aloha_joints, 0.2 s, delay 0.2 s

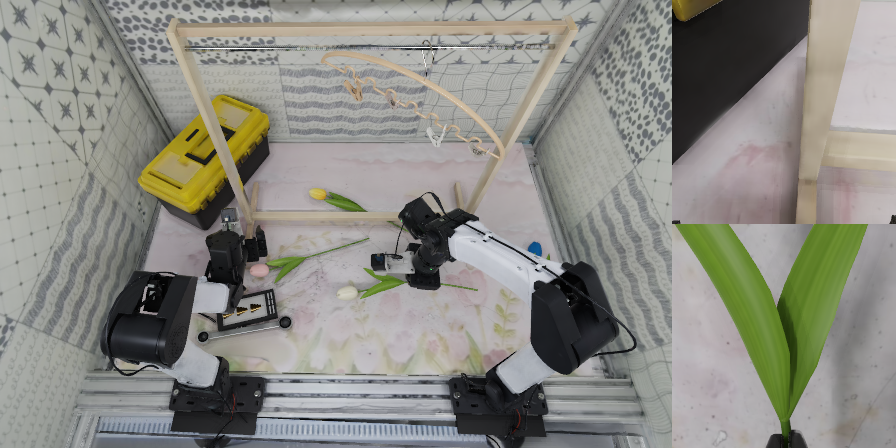R joints 33 93 64 -57 -8 -56, 239 -132 79, -3 15 -99, 100 -5 -4, 4. L joints -5 90 20 45 -12 -4, 377 296 65, 89 10 -45, 11 -99 -2, 92. Camera -99 32 921, 51 2 -86, 1 -100 -1
[-0.090, 1.578, 0.349, 0.779, -0.218, -0.066, 1.00, 0.569, 1.618, 1.121, -1.001, -0.135, -0.979, 0.04]

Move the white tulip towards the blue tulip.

[-0.090, 1.578, 0.349, 0.779, -0.218, -0.066, 1.00, 0.511, 1.401, 0.859, -0.828, -0.027, -0.270, 0.00]
